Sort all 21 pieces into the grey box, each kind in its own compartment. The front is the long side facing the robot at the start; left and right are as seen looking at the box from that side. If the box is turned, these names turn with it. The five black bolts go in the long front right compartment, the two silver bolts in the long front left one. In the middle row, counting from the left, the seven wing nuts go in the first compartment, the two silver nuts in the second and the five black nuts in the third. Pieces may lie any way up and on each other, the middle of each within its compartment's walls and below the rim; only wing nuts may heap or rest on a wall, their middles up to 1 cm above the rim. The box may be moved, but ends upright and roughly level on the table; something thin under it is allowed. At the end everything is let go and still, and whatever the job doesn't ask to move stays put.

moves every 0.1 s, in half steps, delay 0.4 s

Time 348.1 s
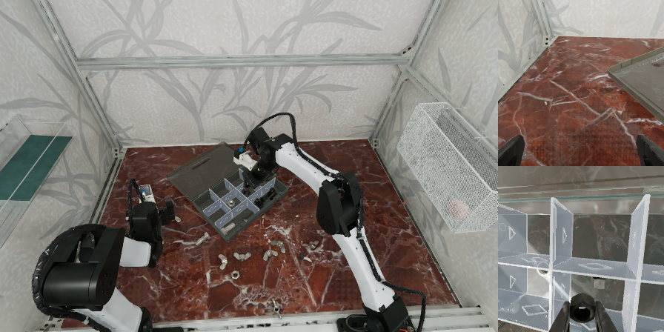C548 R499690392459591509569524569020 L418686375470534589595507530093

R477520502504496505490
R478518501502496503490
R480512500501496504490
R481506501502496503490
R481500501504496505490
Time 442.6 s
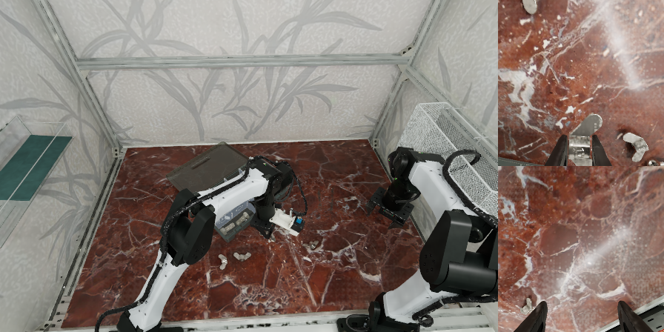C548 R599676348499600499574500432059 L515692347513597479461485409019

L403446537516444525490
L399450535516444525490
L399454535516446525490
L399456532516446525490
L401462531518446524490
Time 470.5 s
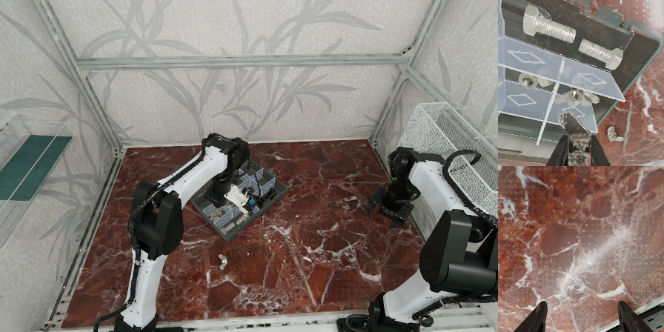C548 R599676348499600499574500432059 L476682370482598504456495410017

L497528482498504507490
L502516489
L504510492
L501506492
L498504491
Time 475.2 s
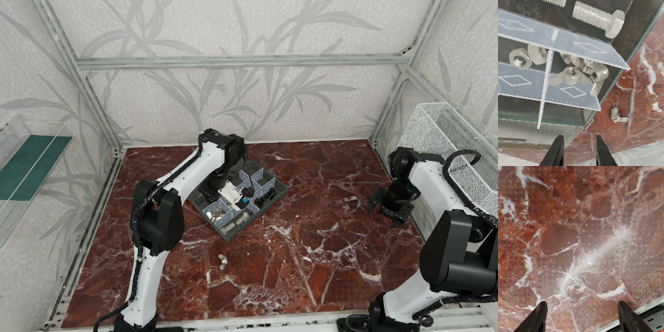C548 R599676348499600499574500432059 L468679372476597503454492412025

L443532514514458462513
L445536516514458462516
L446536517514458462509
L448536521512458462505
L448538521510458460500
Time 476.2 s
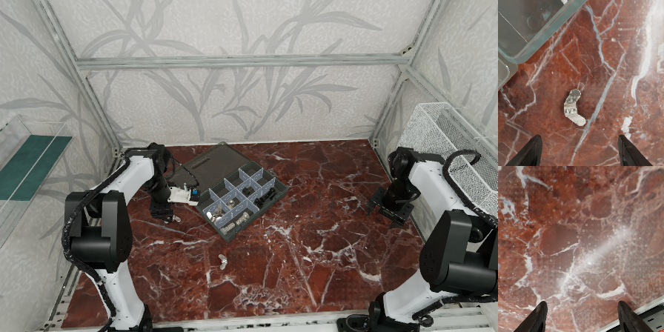C548 R599676348499600499574500432059 L435688365509600502509501400062

L510534520503482478500
L510540517503486483500
L513542518501492487500
L516544518500494490500
L516544518498496491500
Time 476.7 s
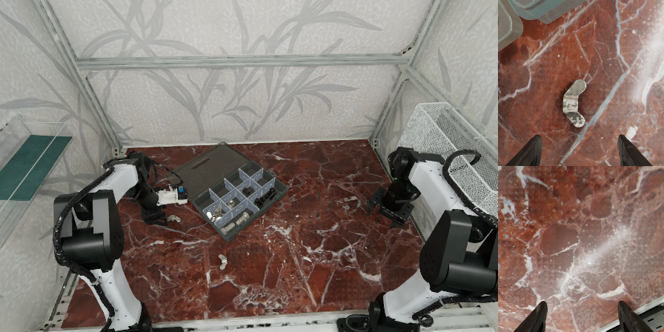C548 R599676348499600499574500432059 L430693365523597507527500404062

L515544514500498493500
L515542514500498493500
L514540512500498493500
L515538514500498493500
L514534512500498493500
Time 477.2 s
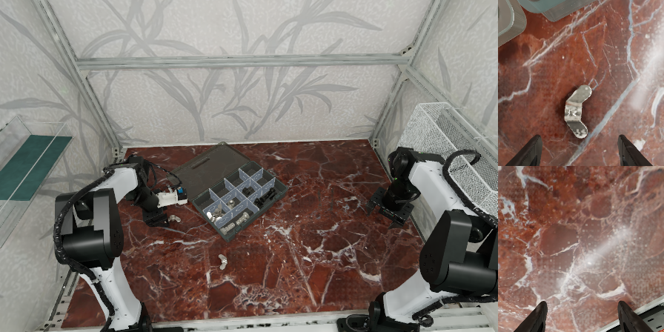C548 R599676348499600499574500432059 L430697366525596508531500405062

L513530511500498493500
L513526511498500494500
L514524509497500492500
L513524508497500492500
L512524509497500492500
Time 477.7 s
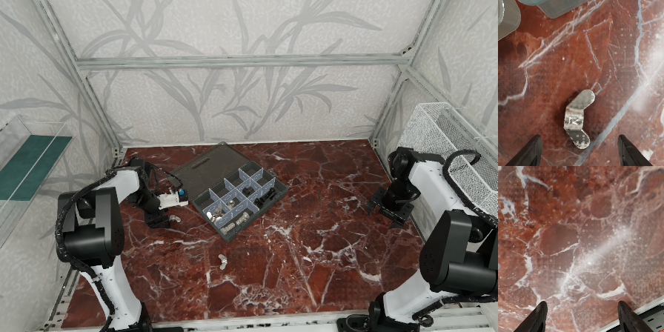C548 R599676348499600499574500432059 L431700366525596509532501405062

L510518510
L507508510
L504498509
L502494509
L500496507
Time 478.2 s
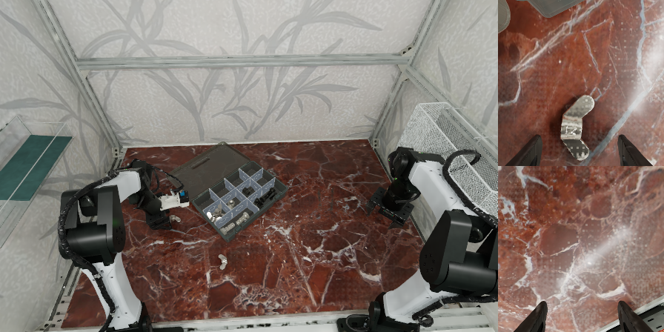C548 R599676348499600499574500432059 L432703366527596507532498405062

L499496506
L500498503
hold
hold
hold
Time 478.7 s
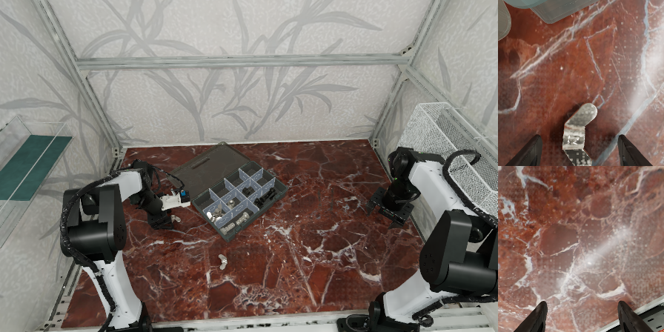C548 R599676348499600499574500432059 L433703367529595508532498405062

L499498498501500502460
L497498500501500502460
L497498500500500500460
L497496500500500500477
L496496498500500500482
L496494498500500500482
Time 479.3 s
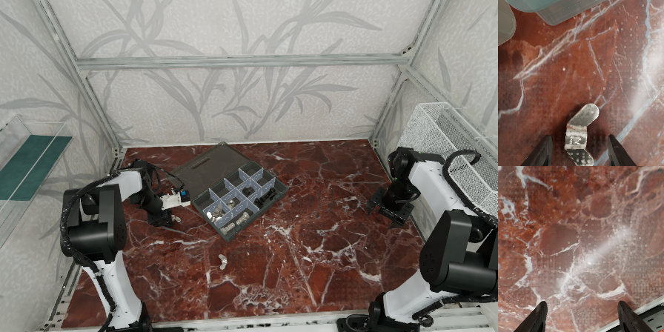C548 R599676348499600499574500432059 L433703368529595508532499405034

L491472494500500500482
L485448493
L481426491502504503490
L477412489505508504490
L492412486512524506490
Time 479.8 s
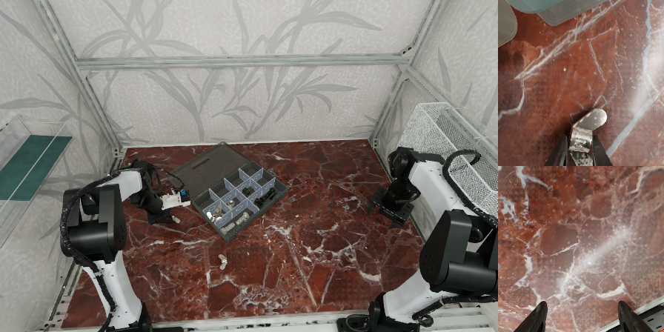C548 R599676348499600499574500432059 L433703368529595508532499405019

L508420487517536510490
L532432489521546515490
L544440492520552517490
L556442499523554521490
L554444503525554521490
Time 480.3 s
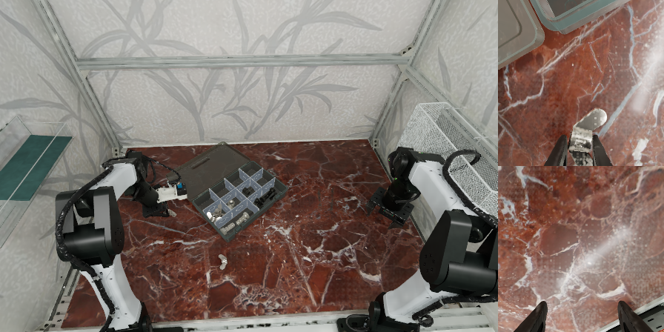C548 R599676348499600499574500432059 L431693369528595509528501404019

L552446504527552523490
L551446505527550523490
L553448508525550524490
L554450510526550525490
L554456510526550525490
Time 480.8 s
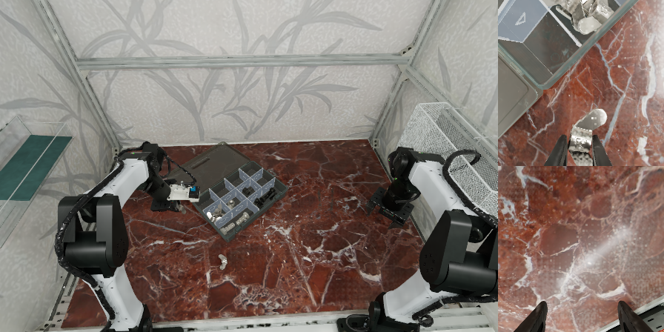C548 R599676348499600499574500432059 L444685368526596511496513401019

L553462508526550525490
L550470511526548525490
L548474512526548525490
L542490514525548527490
L538504514525548527490
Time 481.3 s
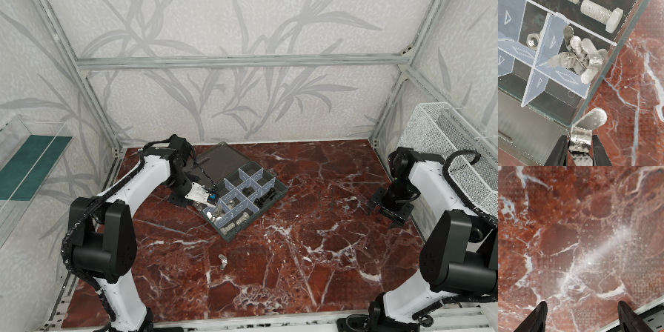C548 R599676348499600499574500432059 L459679369520597515462522410019

L528534514519536523490
L518554514516522518490
L504558509509512513490
L500558507507506510490
L500546510509502508490
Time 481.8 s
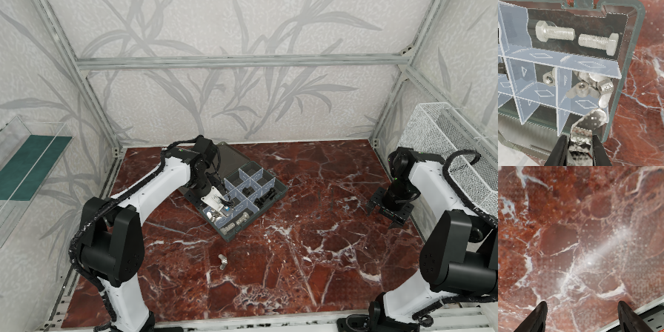C548 R599676348499600499574500432059 L472677369515597520433525430019

L502540509508502507490
L502536506508500507490
L499532506506500505490
L497530502505498506490
L497528500504498505490
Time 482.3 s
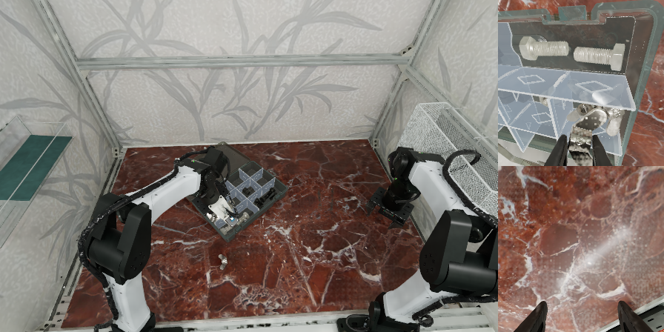C548 R599676348499600499574500432059 L475687369513597522427524436019

L496528498
L496530495
L496528495
L496522495
L495516494
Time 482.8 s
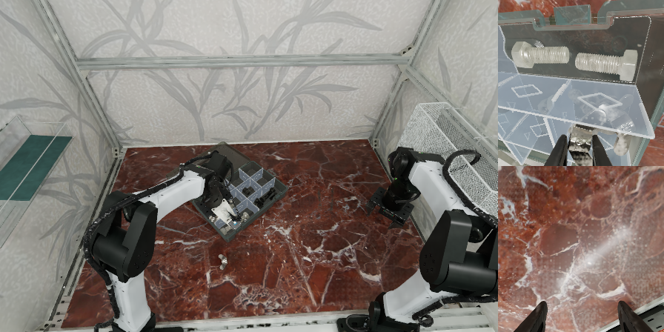C548 R599676348499600499574500432059 L477691370512596524426525437019

L494514492
L494512492
L494512492
L494510492
L495506494
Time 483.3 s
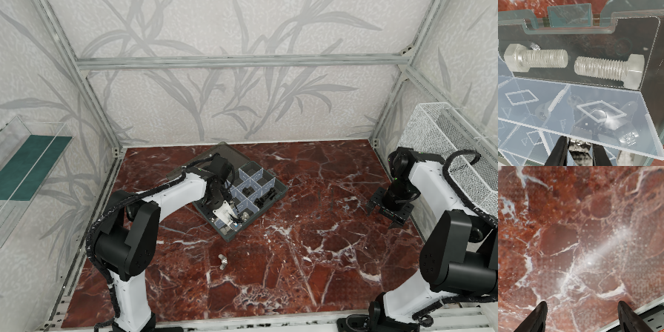C548 R599676348499600499574500432059 L477693370512596525426525437019

L496504495
L496502495
L496502495
L496502495
L496502495
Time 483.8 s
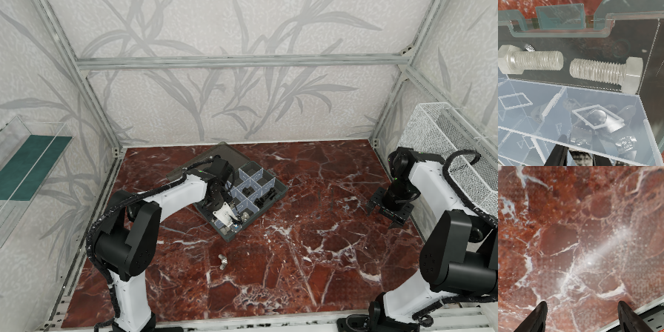C548 R599676348499600499574500432059 L477695370511596526426525437019

L498502497
L498500497
hold
L499498498500500500514
L499498498500500500507
L499496498500500500506
L502490506
L493466510
L487444512
L477412517
L471382521505502496500
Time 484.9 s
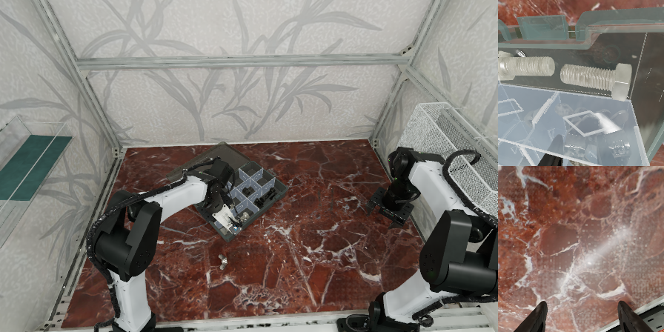C548 R599676348499600499574500432059 L476696368510597524426523437026

L472386513506506498500
L478406494504510502500
L493446453499516508500
L502472429494520512500
L506482441498518511500
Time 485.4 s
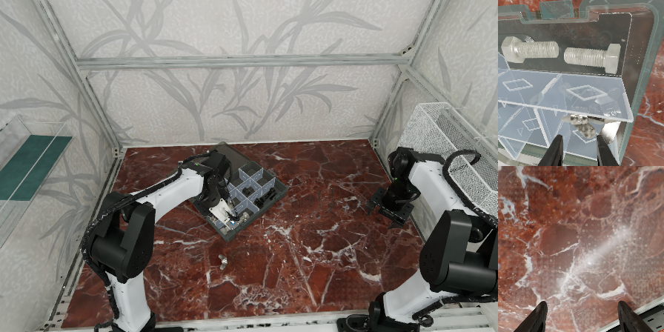C548 R599676348499600499574500432059 L474687369509597523426522436026

L507496435498518511513
L506506434499516513513
L507512425501516514508
L510504446503512510500
L509504448504510509505
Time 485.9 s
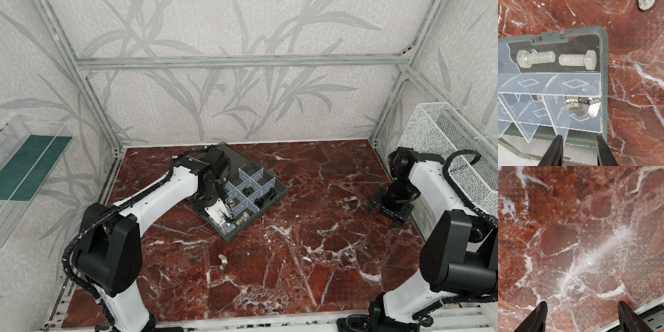C548 R599676348499600499574500432059 L474679360507598520421518442029

L509512448504508509500
L510520436501510512500
L512514452503508508500
L512514462505508506500
L508514470505506506500
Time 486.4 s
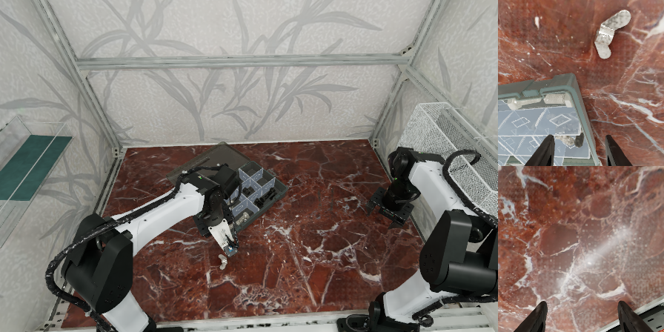C548 R599676348499600499574500432059 L477683345502599516413510451042

L509516471504506505500
L509512476504506505500
L508508484505504504500
L504508495504502502500
L501510502506502501500
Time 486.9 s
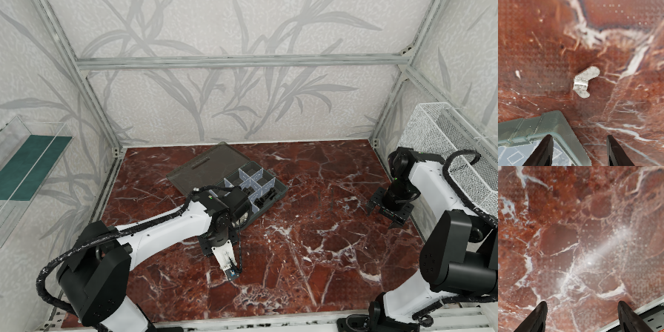C548 R599676348499600499574500432059 L479688333497599512409502458043

L499512506504502502500
L501514504
L504516505504504502500
L502518503502504503500
L499514506
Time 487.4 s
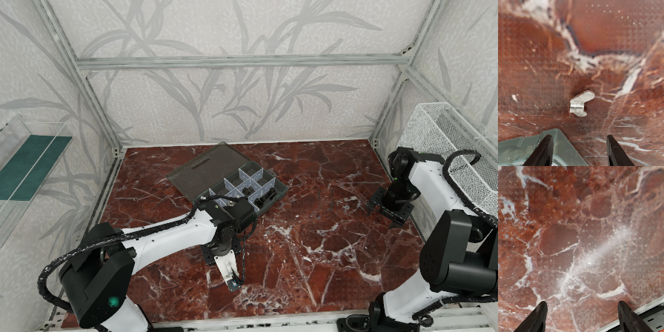C548 R599676348499600499574500432059 L480691328495599511408500461043

L500510507
L499508508
L498508507
L498508507
L498508507
